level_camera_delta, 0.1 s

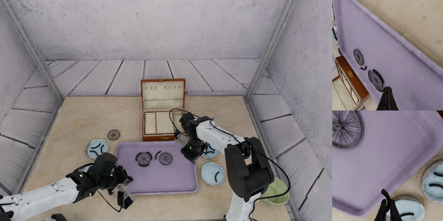R 124 803 419, 0 100 0, 75 0 66, 7. L -141 805 322, 56 76 34, -65 65 -39, 0. Camera 869, 1 75 66, 100 -1 0

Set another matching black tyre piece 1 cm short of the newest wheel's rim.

R464499522499508499496 L500500500
